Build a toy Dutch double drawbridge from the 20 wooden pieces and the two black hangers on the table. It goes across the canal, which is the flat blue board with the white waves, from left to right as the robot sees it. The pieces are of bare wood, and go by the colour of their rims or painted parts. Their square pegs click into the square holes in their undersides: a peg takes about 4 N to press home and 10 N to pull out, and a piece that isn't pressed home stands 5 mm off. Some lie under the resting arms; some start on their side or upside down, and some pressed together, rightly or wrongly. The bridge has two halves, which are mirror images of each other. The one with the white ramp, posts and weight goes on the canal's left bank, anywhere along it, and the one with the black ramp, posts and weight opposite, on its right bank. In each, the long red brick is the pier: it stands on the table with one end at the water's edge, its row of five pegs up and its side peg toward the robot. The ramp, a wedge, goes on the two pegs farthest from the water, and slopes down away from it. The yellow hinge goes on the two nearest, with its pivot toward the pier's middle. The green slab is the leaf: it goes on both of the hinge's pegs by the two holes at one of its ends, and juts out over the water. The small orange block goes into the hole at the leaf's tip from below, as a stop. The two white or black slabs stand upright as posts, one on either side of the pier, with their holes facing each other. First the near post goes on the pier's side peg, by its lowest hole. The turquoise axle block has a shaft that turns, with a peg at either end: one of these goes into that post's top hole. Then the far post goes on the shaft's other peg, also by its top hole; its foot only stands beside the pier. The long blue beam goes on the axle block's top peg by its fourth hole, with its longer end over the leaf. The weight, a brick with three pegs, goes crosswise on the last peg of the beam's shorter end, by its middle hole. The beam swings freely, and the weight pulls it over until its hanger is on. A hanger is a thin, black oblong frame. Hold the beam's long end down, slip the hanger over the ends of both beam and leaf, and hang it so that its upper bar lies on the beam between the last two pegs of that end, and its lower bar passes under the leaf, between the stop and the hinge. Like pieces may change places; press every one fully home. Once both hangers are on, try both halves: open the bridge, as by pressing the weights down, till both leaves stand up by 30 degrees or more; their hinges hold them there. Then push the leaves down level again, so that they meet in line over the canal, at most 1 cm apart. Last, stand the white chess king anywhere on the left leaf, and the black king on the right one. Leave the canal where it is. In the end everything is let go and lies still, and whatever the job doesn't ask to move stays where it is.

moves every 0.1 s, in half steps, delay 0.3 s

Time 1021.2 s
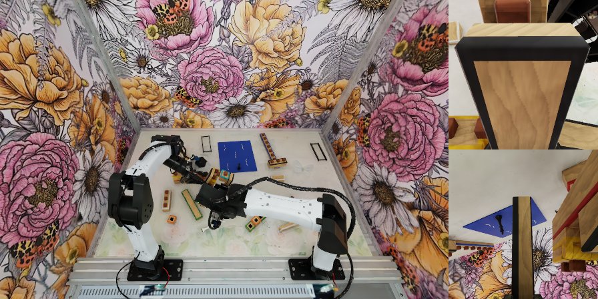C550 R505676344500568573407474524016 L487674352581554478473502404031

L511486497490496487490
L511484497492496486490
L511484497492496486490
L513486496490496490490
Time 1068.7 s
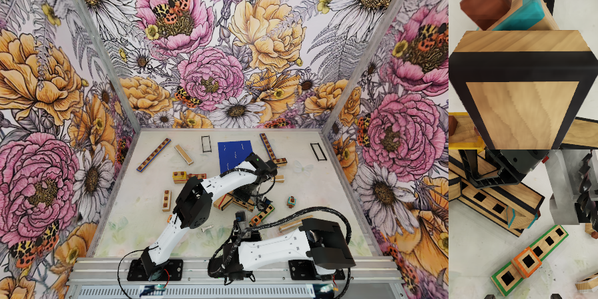C550 R530689313521555581594467498040 L519699347476596512451499413031

R607446540493506527500
R620476547482512518500
R607512546466516508500
R581538536452512506500
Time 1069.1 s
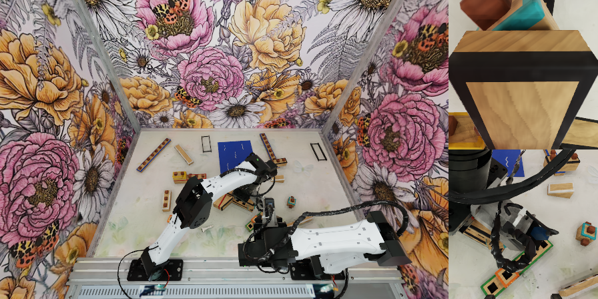C550 R546672318506560580600493498040 L519699347476596512451499413031

R542554528446502506500
R518562527445494510500
R503552534452486520500
R497540542460482528500
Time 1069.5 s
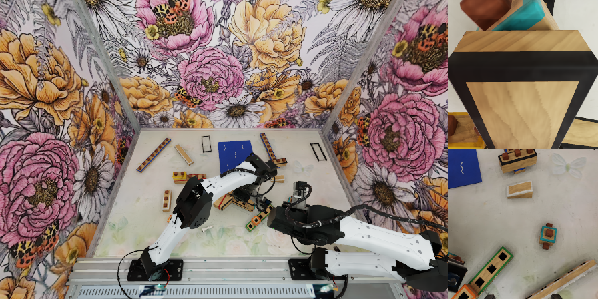C550 R568672326517572567598496480040 L519699347476596512451499413031

R500528554474478531500
R503516565487474532500
R518504575504470530500 L504482501513488496490
R534494585517470526500 L510464504527476493490
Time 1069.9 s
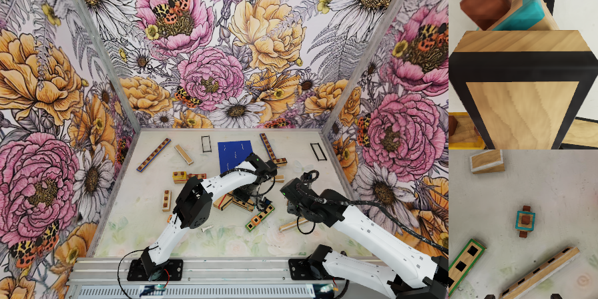C550 R576679331515587547597496476040 L519699347476596512451499413031

R561484586530470513500 L516436507547458482490
R580470586541472499500 L524406507562446472490
R586462578545472489500 L528386509572438459490
R585458568545474480500 L531380517577432449490
